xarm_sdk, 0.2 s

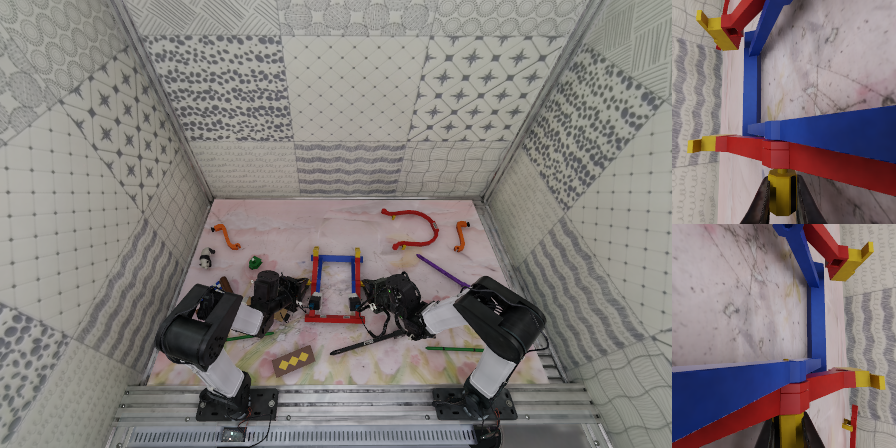R 324 -46 37, 69 53 -50, 58 2 82, 18. L 328 152 38, 67 -55 -49, -57 3 -82, 18. Camera -118 57 881, 64 -1 -77, 0 -100 0
right.set_servo_cartesian([324.1, -46.0, 37.4, 121.4, -16.7, 117.6])
right.set_gripper_position(170)
left.set_servo_cartesian([328.1, 152.3, 38.1, -120.8, -17.0, -119.5])
left.set_gripper_position(170)

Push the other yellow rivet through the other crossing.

right.set_gripper_position(0)
left.set_servo_cartesian([327.8, 145.8, 38.1, -120.5, -16.7, -118.7])
left.set_gripper_position(0)
